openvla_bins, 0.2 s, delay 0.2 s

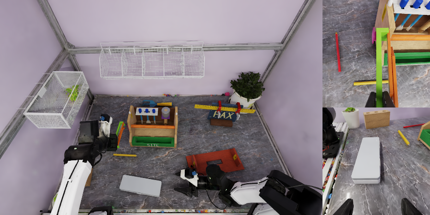R 75 341 754, -94 12 33, 15 -73 67, 60. L -214 143 751, 20 0 98, 98 -3 -20, 7. Camera 872, -2 -64 -77

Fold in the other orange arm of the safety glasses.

128 128 128 128 129 129 171 137 116 158 127 125 124 0
